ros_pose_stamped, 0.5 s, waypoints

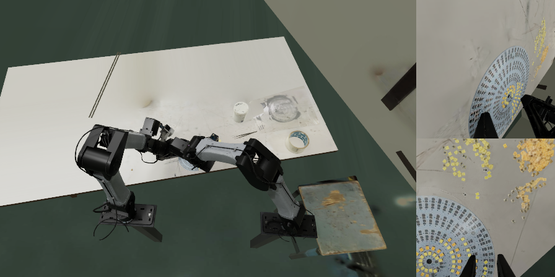R 239 24 18, 32 -19 -93, -49 -87 1, 24. L 269 139 14, 11 -71 -70, 6 -70 72, 0. Camera -182 4 1000, 48 1 -88, 6 -100 2
right_pose: {position: {x: 0.2392, y: 0.0240, z: 0.0184}, orientation: {x: 0.950, y: -0.248, z: 0.180, w: 0.053}}
right_gripper: {position: 0.0240}
left_pose: {position: {x: 0.2694, y: 0.1390, z: 0.0136}, orientation: {x: 0.920, y: 0.047, z: 0.039, w: 0.387}}
left_gripper: {position: 0.0000}

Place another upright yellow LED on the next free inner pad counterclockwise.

right_pose: {position: {x: 0.2628, y: 0.0266, z: 0.0659}, orientation: {x: 0.950, y: -0.254, z: 0.183, w: 0.020}}
right_gripper: {position: 0.0249}
left_pose: {position: {x: 0.2687, y: 0.1386, z: 0.0137}, orientation: {x: 0.919, y: 0.042, z: 0.043, w: 0.390}}
left_gripper: {position: 0.0002}
